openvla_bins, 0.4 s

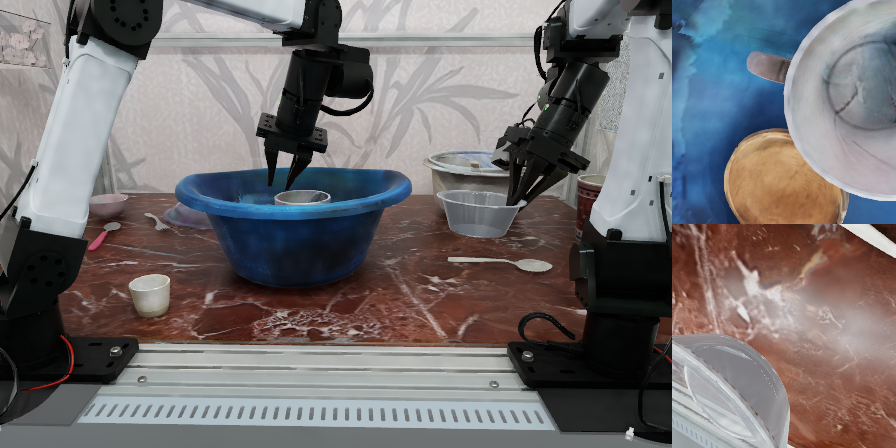R 251 -32 666, -43 89 17, 89 39 24, 8. L -87 -68 743, -29 82 49, 96 23 18, 22. Camera 303, 0 -95 -31

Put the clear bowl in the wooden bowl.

111 99 120 125 148 134 0 103 110 146 125 133 127 63
